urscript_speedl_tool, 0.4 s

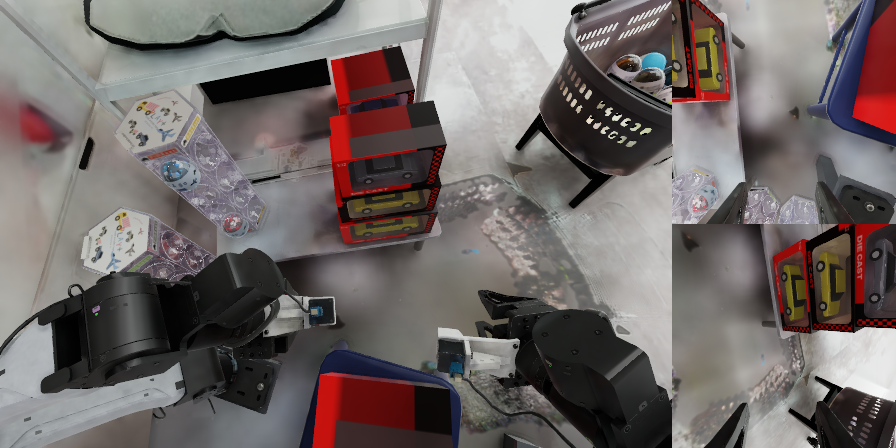R 157 489 68, -26 73 63, 5 -64 77, 50. L -132 474 69, 33 93 18, 4 17 -98, 50. Camera 916, -12 90 41, 99 13 0

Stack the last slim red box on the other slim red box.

speedl(in_tool([0.022, -0.148, -0.099, -0.15, 0.05, 0.03]), a=5) # right
rq_move(119) # right
speedl(in_tool([-0.027, 0.146, -0.017, 0.05, 0.32, 0.22]), a=5) # left
rq_move(121) # left
